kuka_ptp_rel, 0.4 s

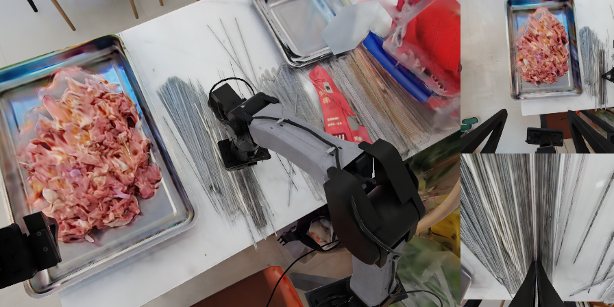R joints 19 119 85 -55 -4 20, 362 -86 23, -1 8 -100, -2 -100 -8, 3. L joints 13 77 98 -84 6 10, 276 278 306, 46 1 -89, 2 -100 0, 92. Camera 154 12 751, 31 -11 -94, -32 -95 1

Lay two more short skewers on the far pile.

R: PTP_REL {A1 -3.32, A2 -6.14, A3 4.21, A4 -10.45, A5 2.11, A6 -4.00}
R: GRIP(0.0)
